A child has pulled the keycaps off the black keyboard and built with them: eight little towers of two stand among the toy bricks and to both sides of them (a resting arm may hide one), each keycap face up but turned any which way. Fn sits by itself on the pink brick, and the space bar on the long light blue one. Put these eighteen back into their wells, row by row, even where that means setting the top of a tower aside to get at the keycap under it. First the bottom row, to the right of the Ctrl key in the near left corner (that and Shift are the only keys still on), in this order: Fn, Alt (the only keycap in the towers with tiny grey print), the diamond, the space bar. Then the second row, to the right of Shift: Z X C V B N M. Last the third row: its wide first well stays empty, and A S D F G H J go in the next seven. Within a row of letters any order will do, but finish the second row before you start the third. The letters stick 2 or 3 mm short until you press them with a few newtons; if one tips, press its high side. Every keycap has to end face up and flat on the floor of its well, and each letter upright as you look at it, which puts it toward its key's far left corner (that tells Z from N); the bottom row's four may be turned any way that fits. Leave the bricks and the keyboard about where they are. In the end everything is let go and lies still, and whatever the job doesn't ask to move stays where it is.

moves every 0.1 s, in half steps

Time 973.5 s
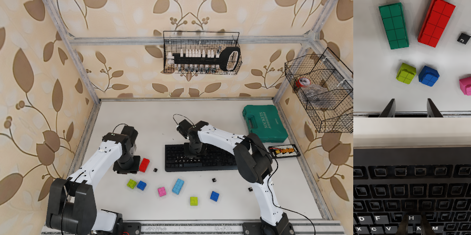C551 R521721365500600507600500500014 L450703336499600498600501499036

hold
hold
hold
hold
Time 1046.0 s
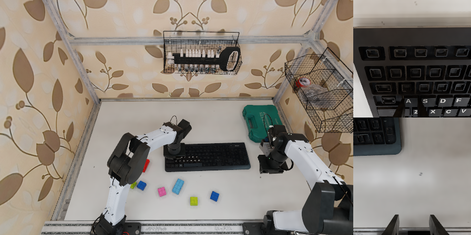C551 R597702336500600500600500498035 L498722363500600505600500502014

L500498500500500500514
L499496502
L502494501
L510494503502502497490
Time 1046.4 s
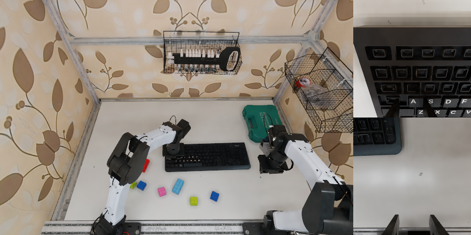C551 R597702336500600500600500498035 L496722363499600504600501503025

L509480501502502497490
L507466500503502500494
L503466502
L502468504
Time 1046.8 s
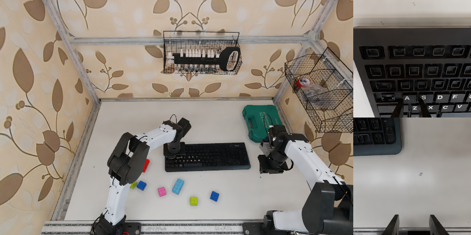C551 R597702336500600500600500498035 L498721363502600503600498503017

L498478499
L498482499
L499482502
L499480502506500502500
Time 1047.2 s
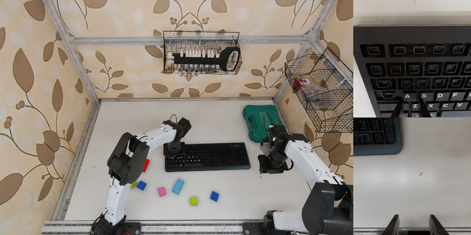C551 R597702336500600500600500498035 L498720363501600502600499502017

L500480503507500500500
L499482504507500500500
L498482506507498500500
L497484508506498499500
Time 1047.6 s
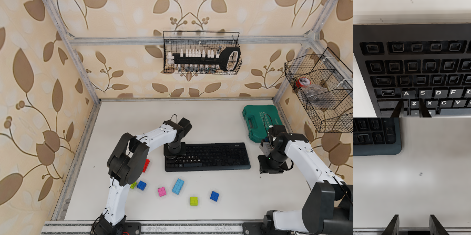C551 R597702336500600500600500498035 L498719363501600503600499502017

L497488505
L498494503
hold
hold
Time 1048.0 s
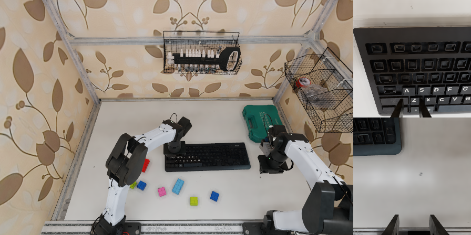C551 R597702336500600500600500498035 L498718363501600505600499502017

hold
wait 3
L502478494497500500540
L505456489496500502540
L524430466494498501525
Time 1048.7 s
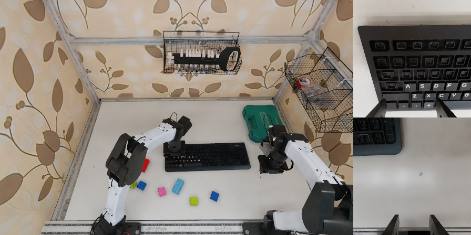C551 R597702336500600500600500498035 L498715363500600504600499502057

L543416442494498501500
L549430427492500501500
L541454429490500503500
L525478444489496505500
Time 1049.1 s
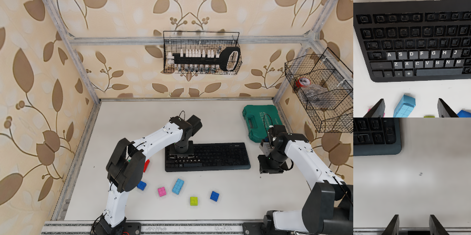C551 R597702336500600500600500498035 L506705355501600504600499500060

L515490454489494505500
L515490464493496503500
L518494471494496501500
L517498476
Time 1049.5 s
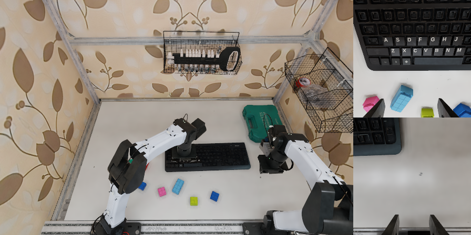C551 R597702336500600500600500498035 L508704350498600501600502502060

L518498478
L518500478
L516500477496500499500
L516500477
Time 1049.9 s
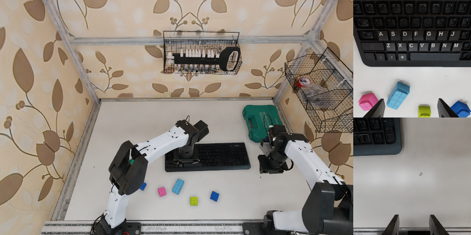C551 R597702336500600500600500498035 L510704348498600501600502503060

L512500484
L509500487
L507500490
L507500490
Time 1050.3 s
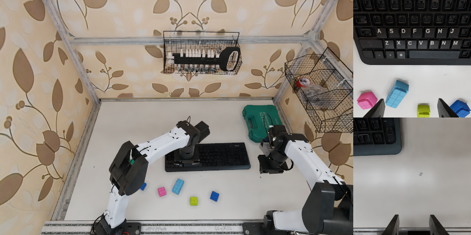C551 R597702336500600500600500498035 L510704347498600500600502503060

L507500490
L507500490
L506500492
L505500493
L502502497
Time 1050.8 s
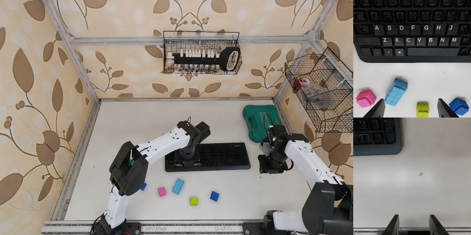C551 R597702336500600500600500498035 L511703346498600499600502503060

hold
hold
hold
hold
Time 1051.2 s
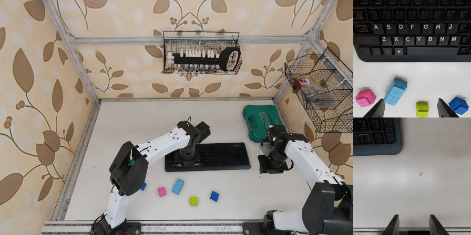C551 R597702336500600500600500498035 L511703346499600499600501503060

hold
hold
hold
hold
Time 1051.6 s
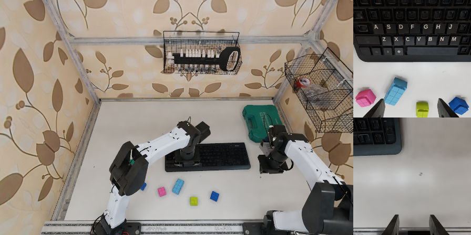C551 R597702336500600500600500498035 L511703346499600499600501503060

hold
hold
hold
hold
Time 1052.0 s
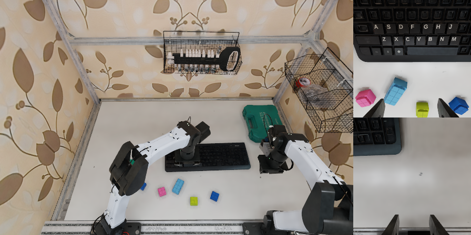C551 R597702336500600500600500498035 L511703346499600499600501503060

done
